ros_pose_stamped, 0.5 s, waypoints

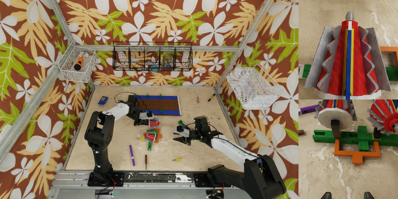R 221 -104 103, 16 82 -55, 99 -15 7, 35. L 325 72 78, -10 -71 -69, -99 13 1, 13. Camera -109 64 874, 63 0 -78, 0 -100 1
right_pose: {position: {x: 0.2206, y: -0.1040, z: 0.1025}, orientation: {x: -0.657, y: -0.586, z: -0.378, w: 0.287}}
right_gripper: {position: 0.0346}
left_pose: {position: {x: 0.3248, y: 0.0718, z: 0.0783}, orientation: {x: 0.607, y: -0.691, z: 0.254, w: 0.298}}
left_gripper: {position: 0.0132}

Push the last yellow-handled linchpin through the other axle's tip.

right_pose: {position: {x: 0.1425, y: -0.1448, z: 0.0760}, orientation: {x: -0.661, y: -0.680, z: -0.234, w: 0.215}}
left_pose: {position: {x: 0.3200, y: 0.0686, z: 0.0687}, orientation: {x: 0.599, y: -0.703, z: 0.247, w: 0.292}}
left_gripper: {position: 0.0000}
